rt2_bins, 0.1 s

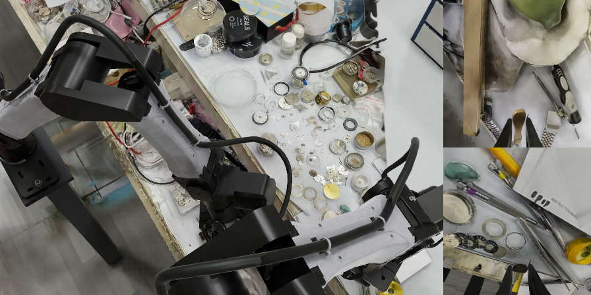R 348 -277 30, -1 -1 -100, 34 -94 0, 16. L 262 -94 -125, 9 -28 -96, -83 51 -22, 13. Camera 83 -305 823, 25 36 -90, 83 -56 0

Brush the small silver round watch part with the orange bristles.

0 128 128 126 128 128 128 222 128 128 124 128 128 128 235
